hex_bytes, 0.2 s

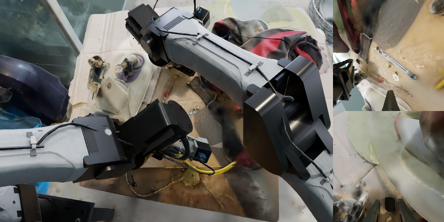R 26 528 386, 35 79 50, 81 1 -59, 28. L -33 502 193, 29 77 57, -36 64 -68, 0. Camera 559, -7 92 40, 100 8 0

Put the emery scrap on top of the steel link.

7D57FC82B7FD802812B23800800800800800800FFF
